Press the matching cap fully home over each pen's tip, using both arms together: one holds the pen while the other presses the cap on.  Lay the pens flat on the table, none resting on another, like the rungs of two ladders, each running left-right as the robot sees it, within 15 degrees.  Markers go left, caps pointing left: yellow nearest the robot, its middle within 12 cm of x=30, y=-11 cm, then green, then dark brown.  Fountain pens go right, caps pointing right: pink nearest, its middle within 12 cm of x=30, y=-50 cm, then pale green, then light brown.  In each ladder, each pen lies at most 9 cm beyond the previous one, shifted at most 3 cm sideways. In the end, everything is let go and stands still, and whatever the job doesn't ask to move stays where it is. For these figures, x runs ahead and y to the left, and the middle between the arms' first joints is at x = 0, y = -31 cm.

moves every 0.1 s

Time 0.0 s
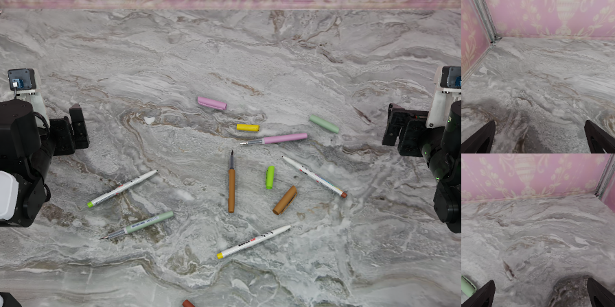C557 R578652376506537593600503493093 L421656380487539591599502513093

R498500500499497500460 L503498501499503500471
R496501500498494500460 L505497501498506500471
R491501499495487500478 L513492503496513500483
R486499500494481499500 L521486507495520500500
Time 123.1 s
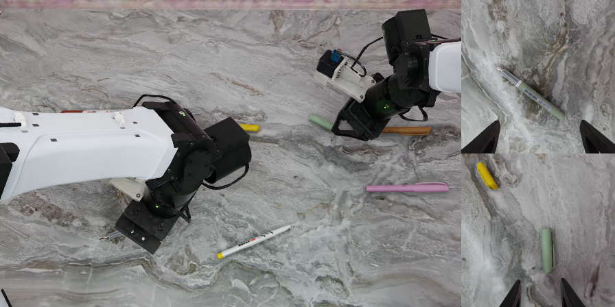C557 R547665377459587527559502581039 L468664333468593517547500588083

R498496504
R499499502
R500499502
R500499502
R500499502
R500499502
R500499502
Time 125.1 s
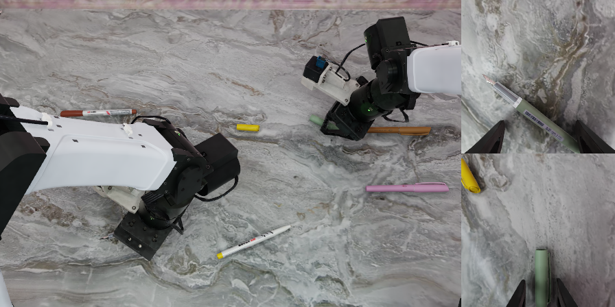C557 R543673383459587527556501583029 L464674333467593515548502588073

R498506502 L503502506
R498507500 L503502506
R499507499 L503502506
R499507499 L502502506
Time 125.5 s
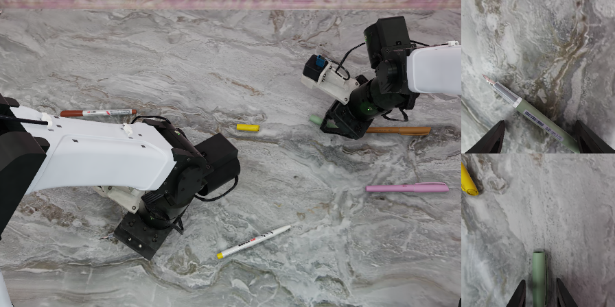C557 R543673383458586528556500583029 L464674333467593515548502588073

R499507498 L503502506502500499460
R499506498 L502502504501500499460
R499503498499500500471 L499501500500500501460
R500502498500500500471 L499501499500499500467
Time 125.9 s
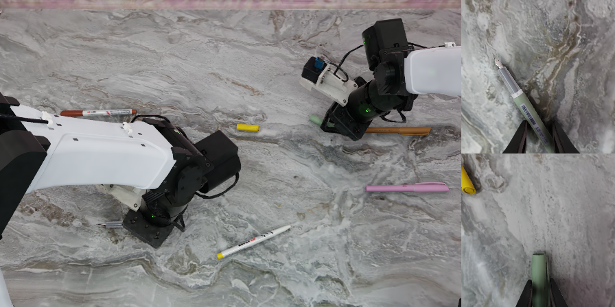C557 R542674383458587528555500583017 L465674334469593517548500588019

R500496498500500500484 L499501499500499500475
R501492498500500500484 L500500499500499500491
R501477497499500500484 L500499499500499500491
R501462497 L500499499500499500491
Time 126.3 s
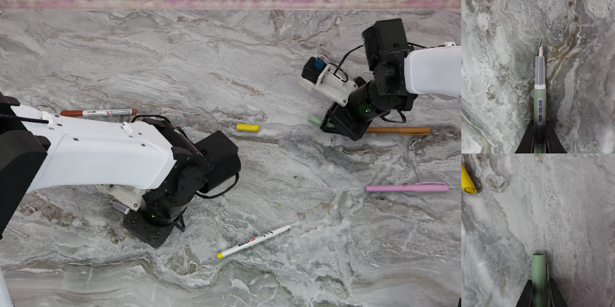C557 R542673383459587527555501583017 L465674334468593517548500588011

R501462498
R499460500503497500490 L500495499
R498464498503494500490 L500490499
R494469495504487499490 L500475499
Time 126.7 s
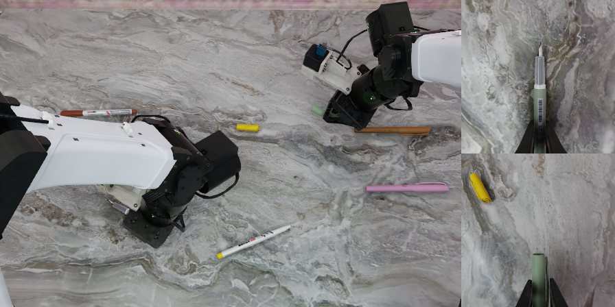C557 R542666383459587526553500585017 L465674334468593517548500588011

R490469494506481498490 L500460499
R490473494505484499490 L500462499
R487472492506482500490 L499465498501502499491
R484470491507479500490 L496473496501505500491
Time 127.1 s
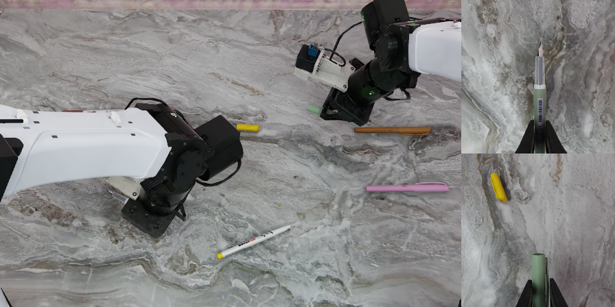C557 R540663382458588523539495592017 L466666335469594518548499588011

R481467490508476501490 L498478497503513499491
R478465490509474502490 L502480500505520497491
R479473488509473502490 L504483501507525496491
R479481487509473502490 L506486503508528496491
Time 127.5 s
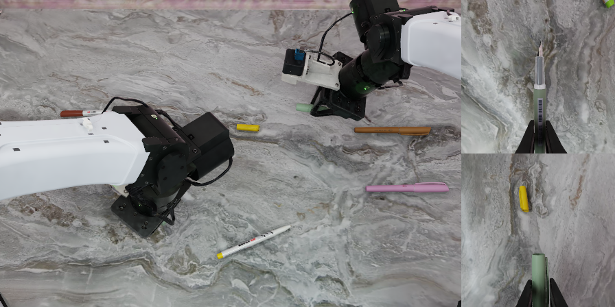C557 R534659380454587518517488598016 L466663335477594524561495579011

R479487486509473502490 L509487506509529495491
R479491487508473503490 L511486508510530494491
R479494488508473504490 L513485510510530492491
R479497489507473504490 L514484510509530492491
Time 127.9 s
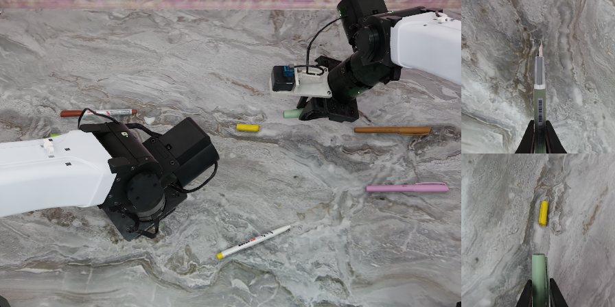C557 R528658378450585514492479597017 L467661335490593534580487559011

R479501488506472504490 L516486509508530490491
R478503487506472504490 L517487509507530489491
R477501485505472505490 L517490507507530489491
R475499483505473506490 L520491508507531488491
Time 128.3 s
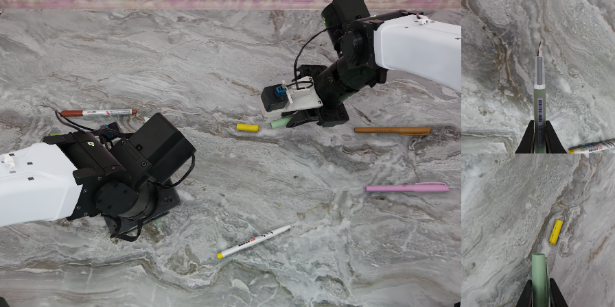C557 R522661375446584506467472590017 L469661336506592538591479536011

R474497482505473506490 L521492507506532487491
R474496480504473506490 L522491508506532486491
R478495481503478506490 L523490508506532485491
R482494482501482505490 L525489507506533484491
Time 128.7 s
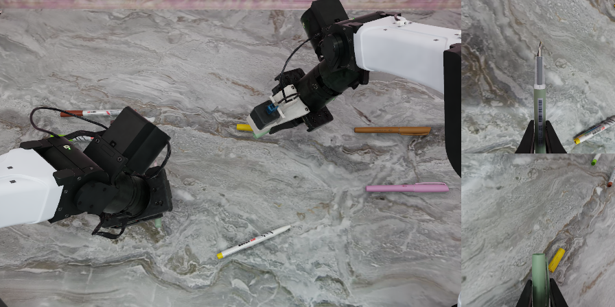C557 R514661372442582499448464577017 L470662337524591533595471511011

R488494484499489504490 L525487507506533484491
R491495486498493503490 L526486506505533484491
R495496490497497502490 L525487505504533484491
R497496491496498502490 L524489504503533484491
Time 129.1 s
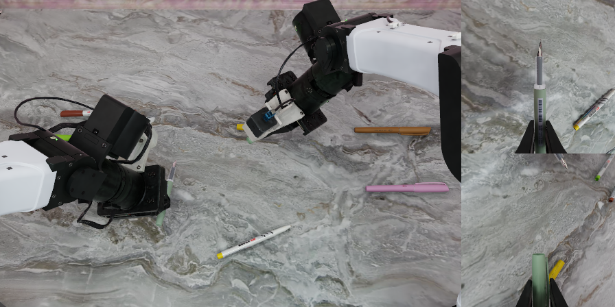C557 R512661370441581497443462573017 L473664337540589521591461488011

R499496492496499502490 L525485506504533484491
R499496493496499502490 L527480509505533483491
R499496493496499502490 L529478511504533482491
R499496493496499502490 L527479509502533483491
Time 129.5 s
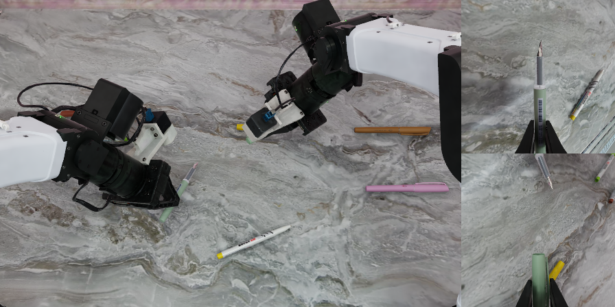C557 R512661370441581496443462573017 L477664339554584506580451466011

R499496493497499502490 L526481508501532484491
R500497495 L524481505500529485491
R500497498 L521482503500525487491
R501498499 L518483502500519489491
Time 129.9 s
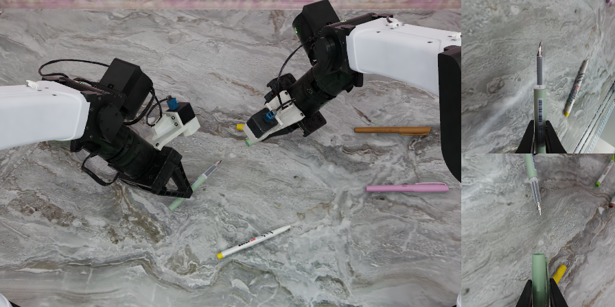C557 R511660368440580493443463574017 L482663342560579488566444450011

R501498500 L516483502501515490491
R501498501 L515484503501512491491
R500498501 L513484503501508492491
R500498501 L512485503501505493491
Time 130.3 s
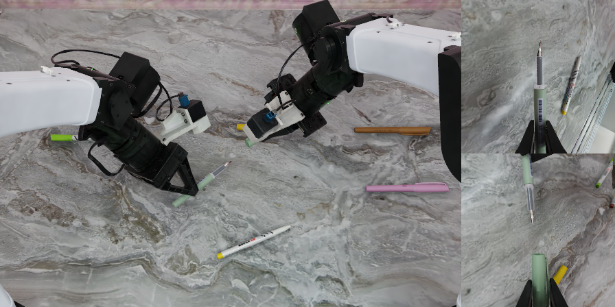C557 R511660368440579493443463574017 L484663343560578482559441445011

L512485503501504493491
R501498501 L511485504501503494491
R500498501 L511486504502502494491
L510486503502502494491
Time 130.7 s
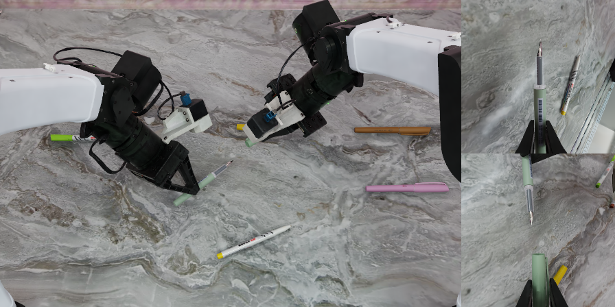C557 R511660368440579493443463574017 L484663343560577481558441444011

L510486502502502494491
L510486502502502494491
L510486502502502494491
L508487502502502494491
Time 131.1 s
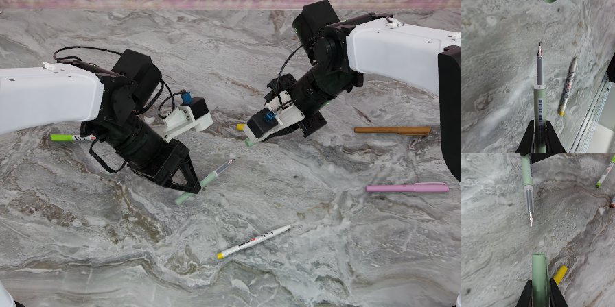C557 R511660368440579493443463574017 L485662343562576480557439444011

L506489502502501496491
L504492501501501497491
L502494501
L501495501
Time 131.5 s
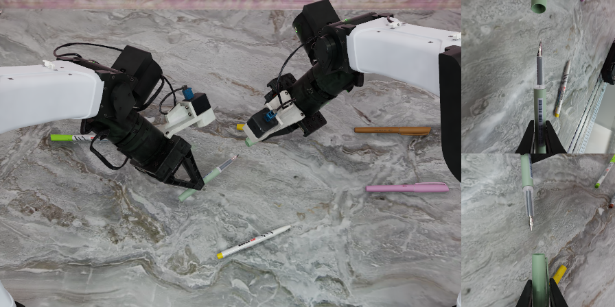C557 R511660368440579493443463574017 L486660344564574480554438443011

L500497500
hold
hold
hold
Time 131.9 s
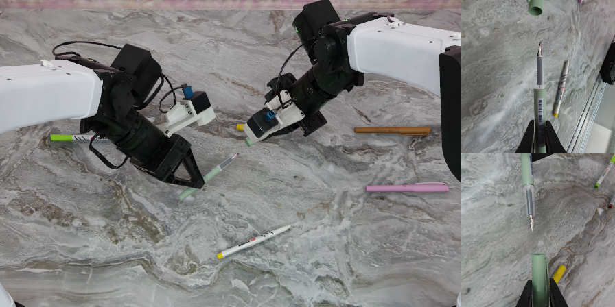C557 R511660368440579493443463573017 L487659344565574481554438443011

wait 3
R500501499
R499501497
R498501495
R497501493
R495502491
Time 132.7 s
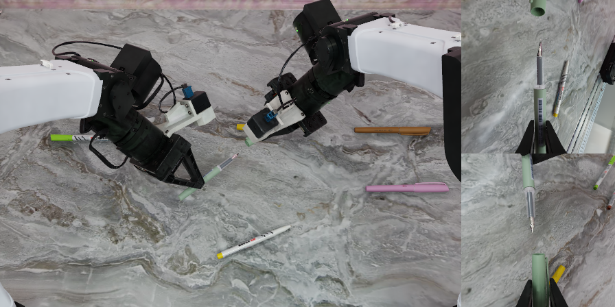C557 R511659367439579494443462573017 L487659344565574481554438443011

R495503491
R495504491
R497504493
R498504495
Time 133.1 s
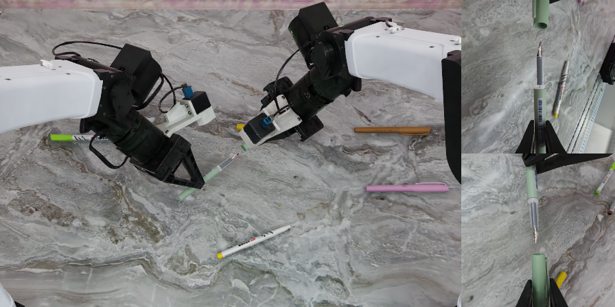C557 R509659365439579493443462572017 L487659344565574481554438443011

R499504497
R499504498
R500504497
R500504497
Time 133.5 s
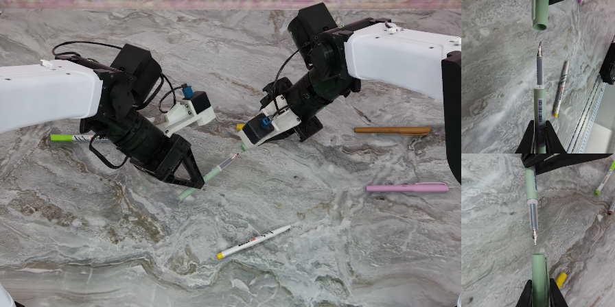C557 R509659365439579493443462573017 L487659344565574481554438443011

R500503498
hold
hold
hold
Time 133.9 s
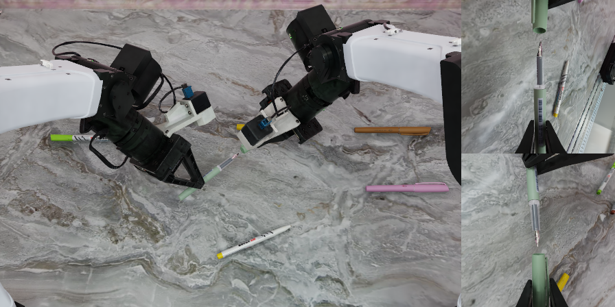C557 R509660365440579493443463574017 L487659344565574481554438443011

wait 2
R498501498
R496500497500499500490
R494500495499498500490
R493500494499497500490
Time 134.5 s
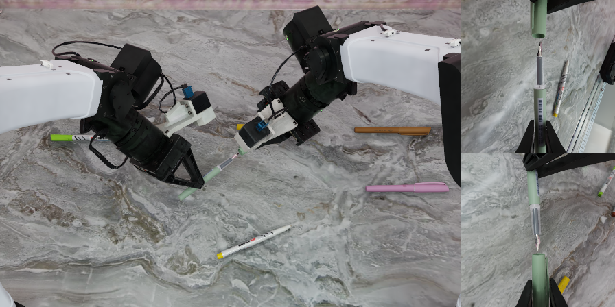C557 R508660364440580493442463573017 L486659344565574480554438443011

R493500494
R492500493500497500490
R491500493500497500490
R491500492500496500490
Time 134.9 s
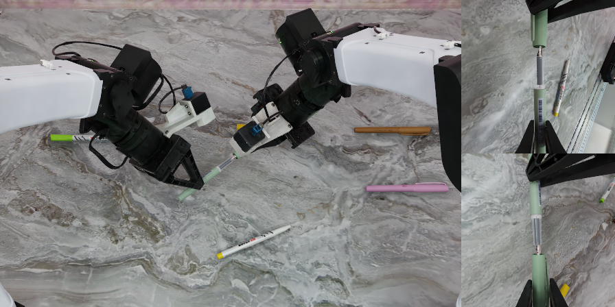C557 R506660362440580491441463572017 L486659344564574480554438443011

R490500490 L501500501
R488500489 L501500502
R488500487 L501499503501499499491
R488500487 L502499503
